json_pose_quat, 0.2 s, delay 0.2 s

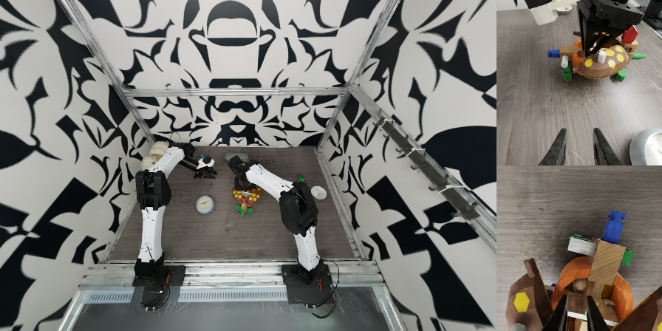R 372 -49 86, 26 1 -97, 3 -100 0, 17. L 429 118 120, -20 -83 -52, -97 22 1, 24. Camera -54 -57 801, 63 -1 -78, -1 -100 1
{"right": {"position": [0.372, -0.049, 0.086], "rotation": [0.001, -0.992, -0.013, -0.129], "gripper": 0.017}, "left": {"position": [0.429, 0.118, 0.120], "rotation": [0.387, 0.545, -0.679, 0.303], "gripper": 0.024}}

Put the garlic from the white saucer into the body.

{"right": {"position": [0.373, -0.049, 0.125], "rotation": [0.002, -0.991, -0.012, -0.130]}}
